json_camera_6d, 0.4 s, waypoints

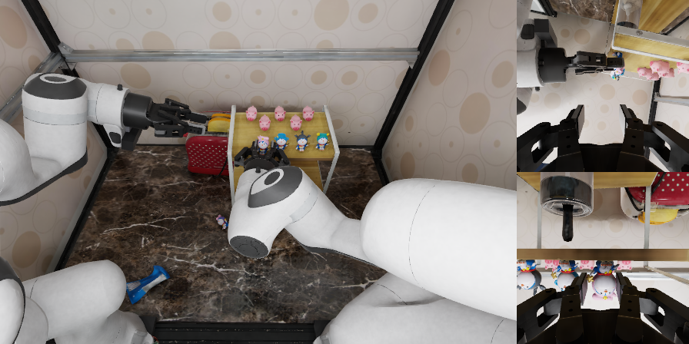R 15 -68 748, 10 -60 79, -100 -7 7, 33. L -139 -113 659, 96 16 23, -8 -64 76, 41. Camera 892, 0 -64 -77
{"right": {"position": [0.015, -0.068, 0.748], "rotation": [-0.012, 0.794, 0.608, -0.995, -0.069, 0.070], "gripper": 0.033}, "left": {"position": [-0.139, -0.113, 0.659], "rotation": [-0.274, 0.749, 0.603, -0.079, -0.642, 0.763], "gripper": 0.041}}

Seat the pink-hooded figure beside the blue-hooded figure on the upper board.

{"right": {"position": [0.014, -0.069, 0.749], "rotation": [-0.012, 0.793, 0.609, -0.995, -0.069, 0.070], "gripper": 0.000}, "left": {"position": [-0.139, -0.113, 0.659], "rotation": [-0.274, 0.749, 0.603, -0.078, -0.642, 0.763], "gripper": 0.041}}
